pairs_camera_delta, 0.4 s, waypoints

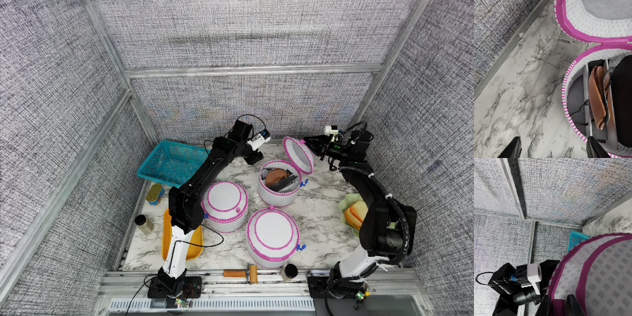R 288 -72 813, -81 -38 45, 18 56 81, 11. L 92 -21 883, 57 9 81, 52 73 -45, 52. Camera 903, -2 -64 -77

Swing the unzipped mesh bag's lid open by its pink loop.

R: position x=+43 y=-25 z=+8 rotation rx=-7.0 ry=-12.2 rz=+8.9 grip=-11 | L: position x=+0 y=+0 z=+0 grip=+1
